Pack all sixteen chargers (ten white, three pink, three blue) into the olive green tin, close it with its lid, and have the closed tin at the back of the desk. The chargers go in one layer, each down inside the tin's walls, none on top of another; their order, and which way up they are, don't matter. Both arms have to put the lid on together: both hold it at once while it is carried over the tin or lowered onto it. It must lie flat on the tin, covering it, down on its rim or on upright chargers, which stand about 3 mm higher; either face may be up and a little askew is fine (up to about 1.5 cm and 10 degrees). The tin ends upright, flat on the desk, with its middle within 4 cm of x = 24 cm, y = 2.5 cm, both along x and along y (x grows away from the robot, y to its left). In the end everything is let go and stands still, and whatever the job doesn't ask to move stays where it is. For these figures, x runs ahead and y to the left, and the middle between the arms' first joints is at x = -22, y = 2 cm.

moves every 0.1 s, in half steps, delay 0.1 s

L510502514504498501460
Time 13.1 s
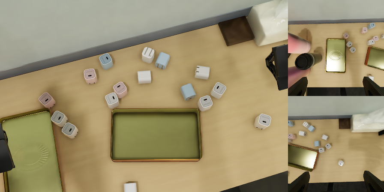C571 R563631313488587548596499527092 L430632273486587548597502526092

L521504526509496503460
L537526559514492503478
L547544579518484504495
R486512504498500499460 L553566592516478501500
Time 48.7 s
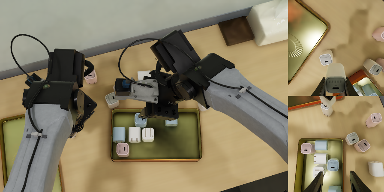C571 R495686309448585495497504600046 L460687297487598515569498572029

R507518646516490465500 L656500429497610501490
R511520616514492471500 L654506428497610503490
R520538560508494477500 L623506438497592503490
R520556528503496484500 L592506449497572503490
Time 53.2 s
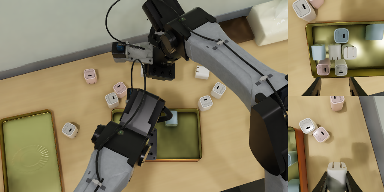C571 R500691330465593505508497600029 L490690286503597523600498496048

R538478414490608503490 L390502517509546503500
R543484418492614504490 L395518510503550503500
R550492422493618502490 L397526509501554503500
R553498425495622502490 L401518519506554500500
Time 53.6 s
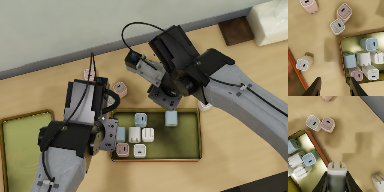C571 R506688315470594519553500585029 L470687293505595530598500482048

R554500428497624501490 L402512528509556499500
R558500431499624502490 L425514523507550498500
R559500432501626503490 L448508522507544498500
R552498448503608503490 L482526504501532496500
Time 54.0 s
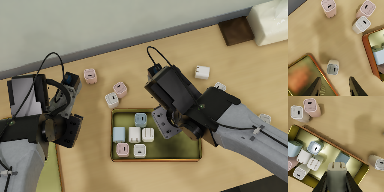C571 R513688301485595528589501545029 L453688297511594533593502464048

R541498466507590504490 L499548489496522494500
R525512488508560503490 L506552483493512496500
R518530496507536498490 L506552477489506494500
R515532499505520498490 L504542476489504494500
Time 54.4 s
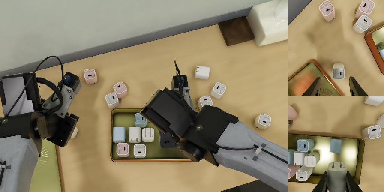C571 R518689295496595531600502507029 L451690299514593534589504454048

R511528499504512495490 L503534480491502495500
R511520498503508492490 L503532480491502495500
R509514499504506493490 L503530480491502495500
R509512499504504495490 L503530480491502495500
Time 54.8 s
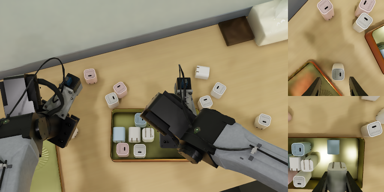C571 R519691295497595532600503502029 L451691299514593534589503454048

R509512499504504495490 L503530480491502495500
R509510499502502494490 L501524484493502496500
R509508499502502494490 L501514490
R507508498502502494490 L501506496
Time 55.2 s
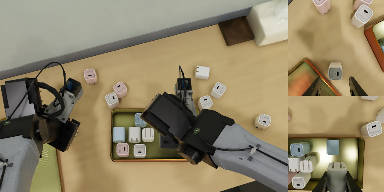C571 R519692295497594533600502501029 L452695296516594531588500453048

R505506498
R503504499
hold
hold
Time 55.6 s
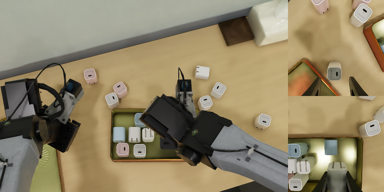C571 R519693295500594533600500501029 L452695296517594530588500453048

hold
hold
R498524499 L496518501
R496548501 L493538502500498500500
R499562497 L494550498
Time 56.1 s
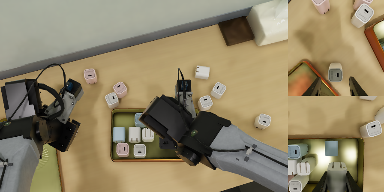C571 R519695295499594534600501501029 L451697297516593532588500453048

R504560495 L498548493
R504542495 L501532496
R503528497 L501520496
R501514498 L501510498
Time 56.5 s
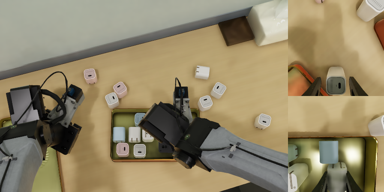C571 R519704295500594533600500501029 L451704296516594531588500453048

R498506499 L501504498
R492494504503500503514 L499490508502500501473
R487484508504500506513 L497478516506500502473
R487484508504500506509 L497478516506500502488
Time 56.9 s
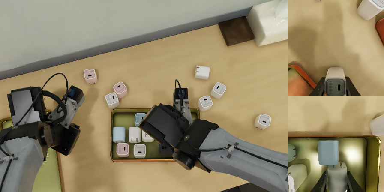C571 R519705295500594534600500501037 L451705296517594530588500453031

R489484509502500505500 L497480516506500502492
R489486509502500505500 L497480516506500502492
R489486509502500505500 L497480516506500502492
R489484509502500505500 L497480516506500502490
R489486509502500505500 L497480516506500502490
R490466505504500508500 L497460514508500503490
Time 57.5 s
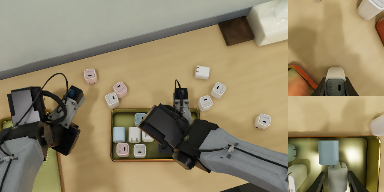C571 R519705295500594534600500501041 L451705296517594531588500453029

R495448502504500508500 L497442508508500503490
R492424504504500508500 L497416508508500503490
R486408510504500508500 L497394516509500503490
R511432510502486505506 L518406521513512505490
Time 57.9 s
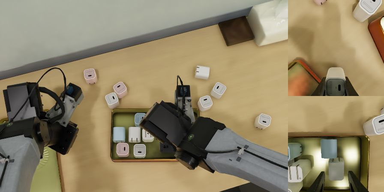C571 R519698294500594534600500501041 L451698295517594528588498453029

R543462504502472501506 L544430515511522504490
R587480505499444496500 L590460501506546502490
R619494505497420490500 L628474497502566501490
R628500504497400490500 L649476498504578499490
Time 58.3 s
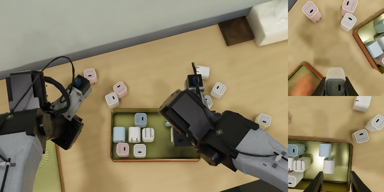C571 R528689298494593537599502511046 L459689297520594527581500442029

R617506498496384492500 L652478499506582500490
R608510499496374492500 L652490495504582499490
R604508504496368494500 L649498492503582499490
R609508508498362499500 L649502490501582498490
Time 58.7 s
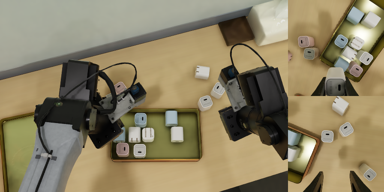C571 R552688302487594531589497546046 L484686296530594518549501413029

R615502516503358503500 L649500492503582499490
R597492525510372508500 L623500492503568499490
R581492523513386511500 L594500492503554499490
R542510512514412513500 L548520489500532500490
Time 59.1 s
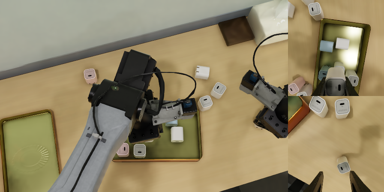C571 R570690302478597513559502580046 L506686295534594505511501401029

R504530501514438513500 L522540486496518499490
R482526496511464512500 L508542488496508501490
R478526490504480514500 L505544480491506501490
R479520488499488515500 L505534480491504501490
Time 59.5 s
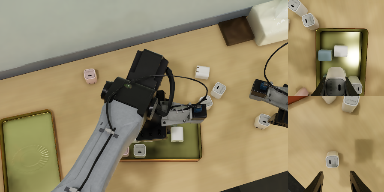C571 R575692304474596511535498594046 L510688296535594503502503400029

R480516489497492514500 L504526482494504500490
R480512489498494512500 L506522483494504500490
R480510491498496512500 L504520482494504500490
R482510492498498512500 L504520482494502500490
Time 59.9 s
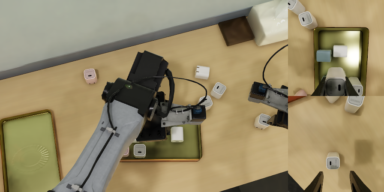C571 R575693304473596510532498595046 L509689295534594503502502400029

R482510490498498512500 L504520482494502500490
R486508493499498510500 L505516487
R489504496499498508500 L505510491
R494502500 L504506495
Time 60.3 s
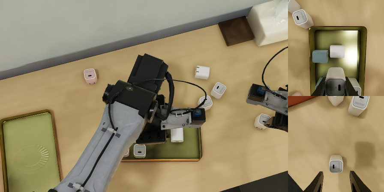C571 R573694303470595509531500595046 L510691294534594501501500400029

L501504496
L500502500
hold
hold
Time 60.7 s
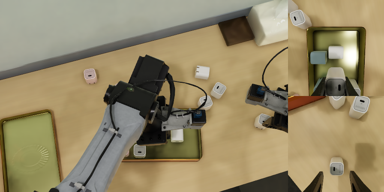C571 R572695303468594509530501595046 L510692293535594500501500400029

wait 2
R503520499 L504524501
R504538501 L506548500
R503548497 L502562494
R500546494 L499560491495500502490
R500532494 L498540495
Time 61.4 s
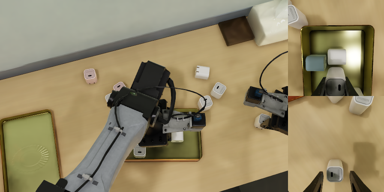C571 R573701303468594510531500595046 L511700294535594500500501400029

R500520494 L497524497
R501510498 L497512497
R500504500 L499506497
R504494508504502499474 L502492507503500499514
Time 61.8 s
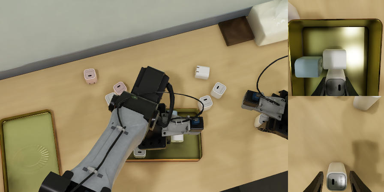C571 R573704302468594509531501595046 L511704293535594500500500400029

R506484515507502498474 L506478515505500498507
R504486512507502498487 L506480515505500498500
R504486512505500498492 L506480515505498498500
R502486511505500498492 L504480514505498498500
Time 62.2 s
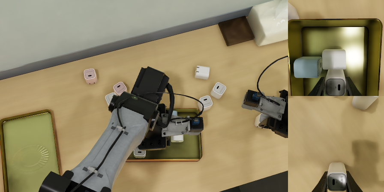C571 R573704303468594510531501595030 L511704293535594500500500400036

R504486512505500498492 L504480514505498498500
R502486511505500498490 L504480514
R504486512505500498490 L504480514507500498500
R504466508507500498490 L504464514507500498500
R503446503508500496490 L501448509507500498500
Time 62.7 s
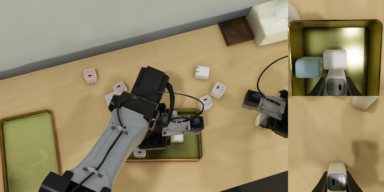C571 R573704303468594510531500595030 L511704293535594500500500400036

R505420510510500497490 L501430509507500498500
R506408519508500496490 L502414511509500499500
R483424518507496498490 L486422533509488503512
R459442509507492498490 L466442550507476511512
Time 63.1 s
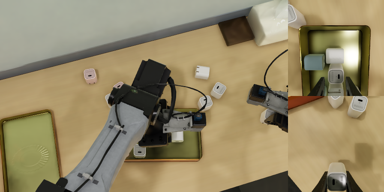C571 R573692303468594512531498595030 L511696294534594499500499400039

R411468482500484500490 L425462584500452525506
R379482465495480502490 L389476614496432537500
R363490461493478502490 L367500634491418544500
R362502459491482501490 L358518631486414546500
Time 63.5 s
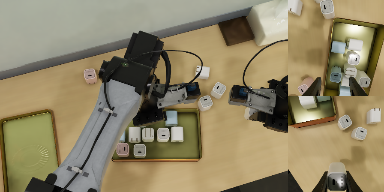C571 R558686302467594511517494598030 L502687306525597504520499402047

R363504468491484501490 L381522605488426540500
R364500479494486500490 L404518581493440533500
R393502484494492498490 L438530540494462523500
R422502494495498496490 L463546517497478516500
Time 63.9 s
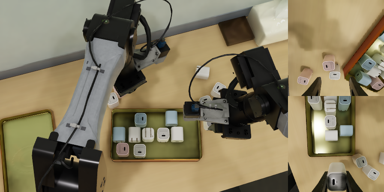C571 R533685296463593502499497600030 L486689322506600501552498415047

R465520497496504494490 L474546502496488511500
R489540494494506492490 L477544494493492508500
R504542495494506492490 L478536490491492508500
R509542486492504491490 L479530493493494508500
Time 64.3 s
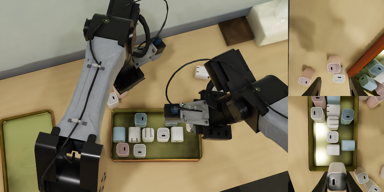C571 R526687295463593501497498600030 L485692324504600502556500417047

R508530490494504492490 L479530493493494508500
R507522492496502492490 L479530493493494508500
R506520494496502492490 L479530493493494508500
R504520493496502492490 L479530493493494508500
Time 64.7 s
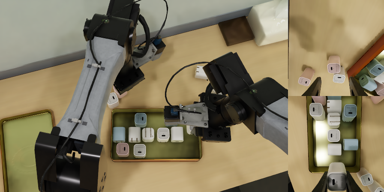C571 R526689295464593500498499600030 L485692324503600502557500418047

R504520493496502492490 L481524494494496506500
R504520493496502494490 L484514497497496503500
R506516494496502494490 L491504501
R504508495
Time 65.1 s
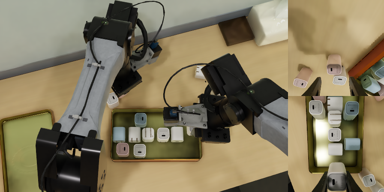C571 R526691294465594499499500600030 L483696323500600499558499419047

hold
hold
hold
hold
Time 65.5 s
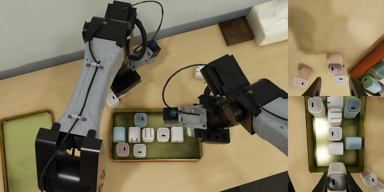C571 R527691294466594499499501600030 L482696323500600499559499419047

R496524499 L499518502
R494548500 L499538504
R497560497 L497550497
R502558494 L496550492
R501540496 L496538492
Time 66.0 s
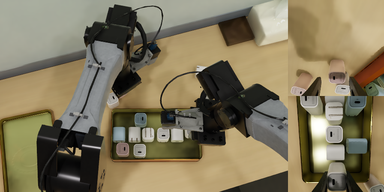C571 R526699294466594499499500600030 L482701324501600501559501419047

R501528496 L496528492
R501512498 L496516492
R500506500 L498510495
R495492509505500504514 L497494501502500501473
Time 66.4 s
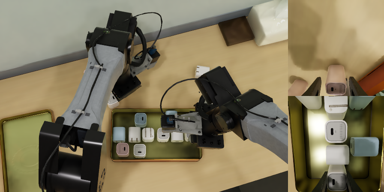C571 R526704293467594498499501600030 L482705323500600500559500419047

R490482516507500504507 L501480509504500499473
R493482514507500504500 L501480509504500499488
R493482514507498504500 L501480511504500499492
R493482514507498504500 L501480511505500498492
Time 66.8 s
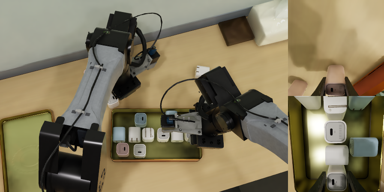C571 R526704293467594499499501600037 L482705323500600500559500419029

R491482514507500504500 L501480511507500498492
R493482514507500504500 L501482511
R493482514507500504500 L501482509
R496466511507498504500 L499462508507500498490
R500452506507498504500 L501440509507500498490
R495434509507500504500 L501412509507500498490
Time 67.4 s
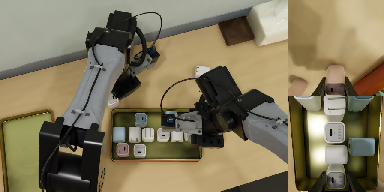C571 R526702294466594500499500600037 L482704323500600500559500419029

R491424514505500504500 L501394509509500499490
R497438535504502501511 L503416492507488498490
R503458552502504501511 L502444475503476499490
R518474584498508499506 L503458454501450498490
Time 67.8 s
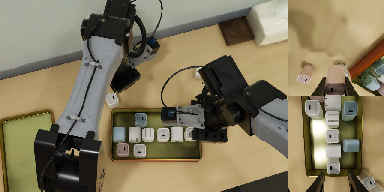C571 R525691296465594502500498600044 L482693323500600501561500421029

R530486610496512499500 L506458439501430496490
R533494626498512499500 L510462434503414497490
R530496627500510500500 L514466435506408496490
R531504625499510502500 L518476430503406497490
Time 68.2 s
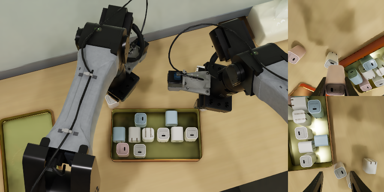C571 R530687315467594505509498600047 L481689315500600500584500446029

R533508626497510501500 L519484426501404496490
R526510598497508501500 L516488440501418496490
R517510574 L512488453501434496490
R511528529495500502500 L510506472501458498490
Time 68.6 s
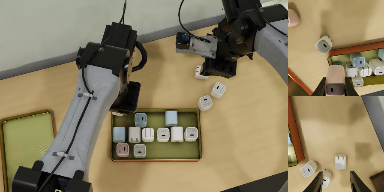C571 R534688335468594508516497599047 L482688305500600500599500486029

R507546504493500502500 L511526480498478499490
R504548493491500501500 L510526482497490501490
R505548485489500502500 L510520482
R505540487489500502500 L510514484
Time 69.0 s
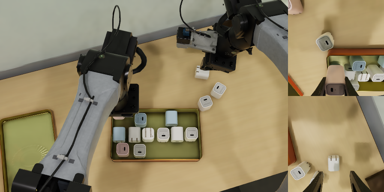C571 R535690338468594509516496599047 L482691304501600501600499500029

R505534487489500502500 L509508486
R505530487491500501500 L509506486
R504528489491500501500 L509506486
R505528487491500501500 L509506486
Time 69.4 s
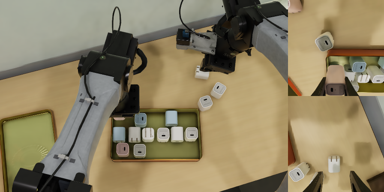C571 R535691338468594509516496599047 L482692304501600501600499502029

R504526489490500503500 L509506486
R503522491491500501500 L508502490
R502514494 L504498495
R499506496
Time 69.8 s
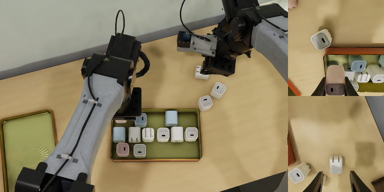C571 R536694337467594506517500599047 L484693302500600499600500500029

hold
L500496500
L500496500
L500496500
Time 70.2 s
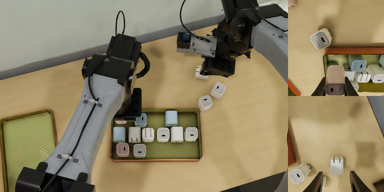C571 R536695337467594505516500599047 L484693302500600499600500500029

L500494500
L499494502
L499496502
hold
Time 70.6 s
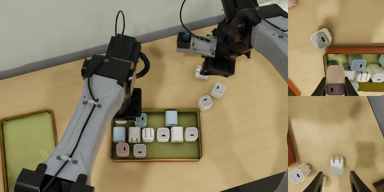C571 R536695337467594505516500599047 L484693302500600499600500500029

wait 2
R503516499 L504510501
R504532499 L506520502
R504530501 L507518498
R503516503 L504514495
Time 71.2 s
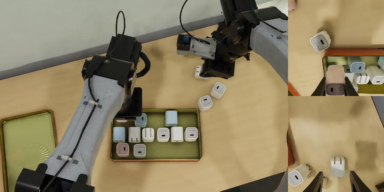C571 R536698336467594504516501599047 L484693303501600501600499500029

R500502506 L501510496
R499496508 L499510496
R499496508 L499510497
R500496506 L499510497
